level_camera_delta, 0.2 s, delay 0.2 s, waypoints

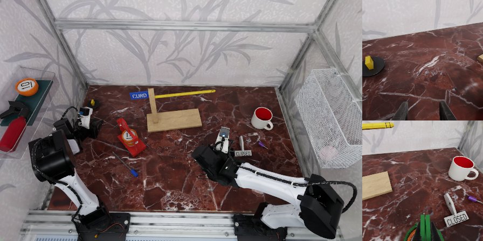R 172 769 423, 28 39 88, 96 -6 -28, 9. L -396 860 589, 33 36 87, 94 -2 -35, 36. Camera 945, 1 82 57, 100 -1 0

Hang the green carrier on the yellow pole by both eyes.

R500450560507490505491 L450510560503470501499
